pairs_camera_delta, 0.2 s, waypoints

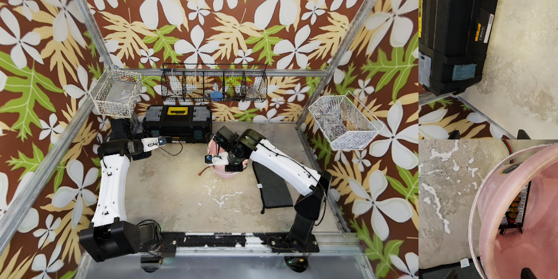R 94 110 756, -5 39 92, -2 -92 39, 45. L -269 26 755, 12 -2 99, 21 98 0, 44. Camera 882, 0 -63 -78

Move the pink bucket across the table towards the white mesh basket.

R: position x=+3 y=+8 z=+3 rotation rx=-3.3 ry=+1.6 rz=+0.0 grip=+1 | L: position x=+0 y=+0 z=+0 grip=+1
